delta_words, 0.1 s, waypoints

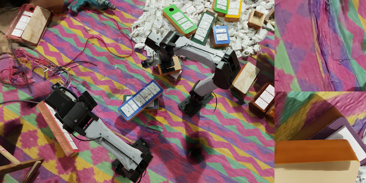R 139 947 465, 5 99 13, -27 -12 96, 95. L -237 775 191, -28 89 37, 77 -2 64, 95. Camera 1073, 0 95 31, 100 0 0

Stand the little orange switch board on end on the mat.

R left 1 down 10 away 2 cw 1
